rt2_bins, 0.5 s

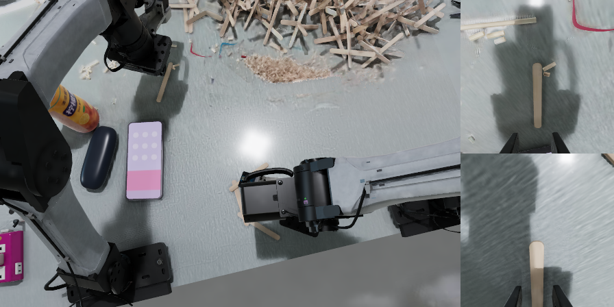R 41 -60 19, 0 0 -100, 83 -56 0, 27. L 363 153 64, -1 1 -100, -51 -86 0, 29. Camera 11 6 707, 22 6 -97, -23 -97 -11

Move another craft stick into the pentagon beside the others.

0 128 128 126 128 128 128 178 128 128 128 128 128 128 177
